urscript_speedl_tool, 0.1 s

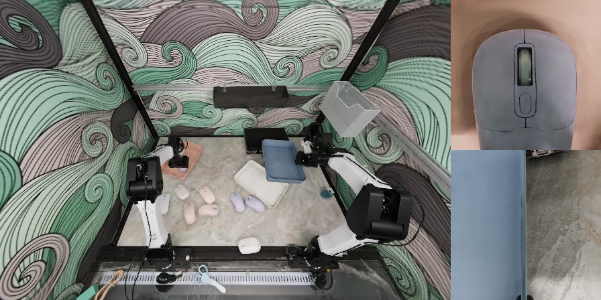R 379 639 467, -16 85 50, 97 23 -8, 2. L -270 762 523, 1 96 29, 100 0 -2, 64. Camera 796, 0 76 65, 100 0 0

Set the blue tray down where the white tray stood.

speedl(in_tool([-0.005, -0.090, 0.023, -0.05, 0.03, 0.05]), a=5) # right
rq_move(255) # right
speedl(in_tool([0.038, -0.001, -0.101, 0.02, 0.08, 0.01]), a=5) # left
rq_move(88) # left
